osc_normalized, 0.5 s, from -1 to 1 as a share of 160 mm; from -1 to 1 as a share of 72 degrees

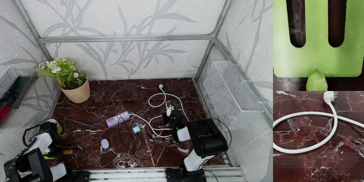R 372 -260 71, 90 7 -42, 13 -99 11, 52. L 139 397 18, 2 14 -99, 100 -1 2, 23. Camera -151 -55 896, 65 0 -76, -2 -100 -1

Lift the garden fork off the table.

[-0.042, 0.059, 0.029, -0.003, -0.008, 0.039, -0.09, -0.029, -0.138, 0.224, -0.041, 0.035, -0.023, 1.00]
